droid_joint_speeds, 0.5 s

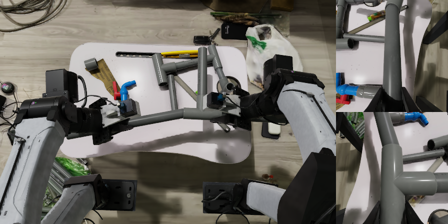R joints -8 86 48 -60 -41 -100, 220 -118 99, 0 67 -74, 100 -2 -2, 32. L joints 8 66 39 -59 40 83, 188 116 116, 15 -63 -76, -97 -23 0, 27. Camera 53 -5 734, 26 2 -96, 3 -100 -2

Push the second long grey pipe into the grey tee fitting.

[0.02, -0.01, -0.01, -0.02, -0.10, -0.01, 1.00, 0.02, 0.39, 0.16, -0.05, 0.17, 0.35, 1.00]
